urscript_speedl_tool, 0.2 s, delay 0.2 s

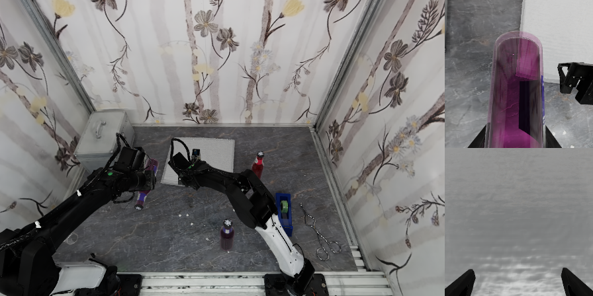R -102 858 537, 2 84 54, 100 0 -4, 94. L -272 741 447, 8 85 52, 99 -11 3, 49. Camera 883, 1 77 63, 100 -1 0

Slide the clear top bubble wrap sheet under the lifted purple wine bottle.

speedl(in_tool([-0.211, 0.065, -0.026, -0.16, -0.58, -0.18]), a=5) # right
rq_move(0) # right
speedl(in_tool([0.004, 0.004, 0.004, 0.01, 0.01, 0.01]), a=5) # left
rq_move(161) # left
